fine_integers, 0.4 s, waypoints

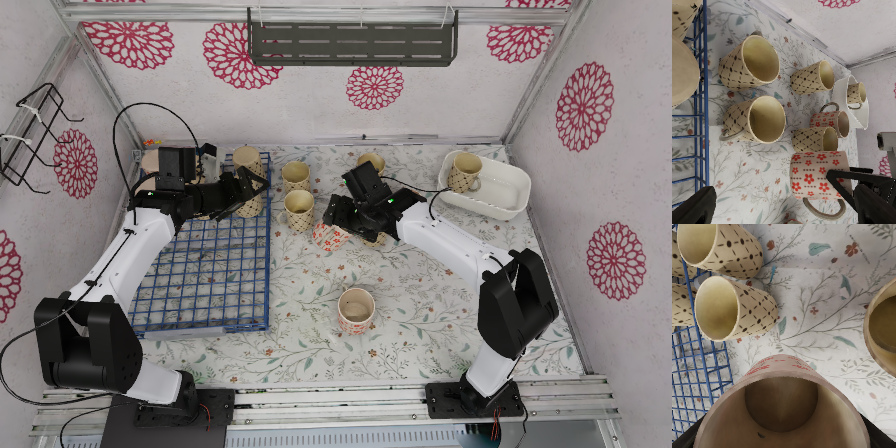R 368 -34 153, 42 37 -83, -14 -87 -46, 81. L 403 166 223, 52 -62 -59, -2 -70 71, 91. Camera -104 0 913, 52 -2 -85, -3 -100 1
36848,-3420,15297,-26218,3321,-5389,8077,40283,16589,22262,22714,2476,6452,9065

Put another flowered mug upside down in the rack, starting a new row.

37710,-1632,20471,-22133,3767,-5058,3918,37464,14247,23808,20093,4526,4449,9170
